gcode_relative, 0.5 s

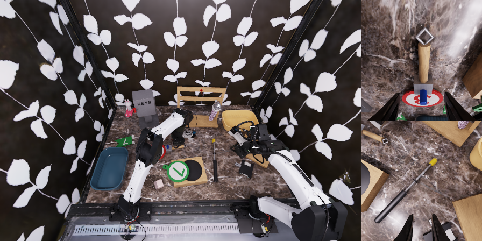R 268 -226 172, 47 33 -82, 58 -82 0, 24. L 364 92 70, -3 20 -98, -98 -20 -1, 63. Camera -131 74 873, 64 -2 -77, -1 -100 1

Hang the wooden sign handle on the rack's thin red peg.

T1 G91 G1 X-0.2 Y0.2 Z0.0 A0.1 B0.2 C0.2 S25.5
T2 G91 G1 X0.6 Y-1.7 Z-27.2 A-0.4 B-0.9 C-0.5 S64.0
